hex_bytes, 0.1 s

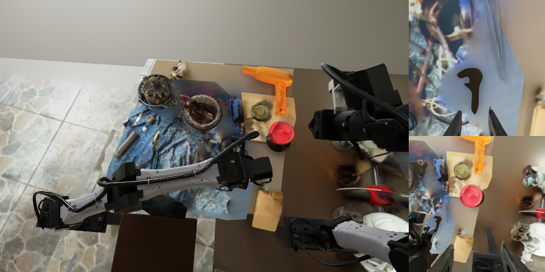R 293 561 237, -3 92 38, 100 3 -1, 52. L 92 809 166, 11 97 20, 96 -6 -26, 29. Camera 858, 0 94 35, 100 0 0

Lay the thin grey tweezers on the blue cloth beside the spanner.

7C774F8488167B77F29797F07A680A80F7E0801AC8
